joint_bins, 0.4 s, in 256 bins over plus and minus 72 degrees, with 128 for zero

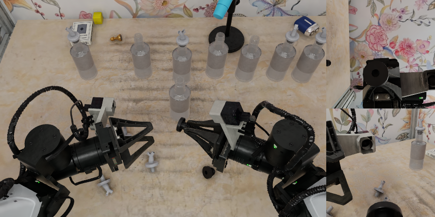R joints 32 83 23 56 -33 0, 270 -25 177, 42 91 -5, 91 -42 -3, 12. L joints -24 77 17 58 44 -88, 252 61 182, 37 -93 -2, -1 -2 100, 56. Camera -8 0 705, 52 5 -85, 3 -100 -4

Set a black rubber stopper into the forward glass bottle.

128 128 128 128 128 128 0 128 129 128 130 128 128 156
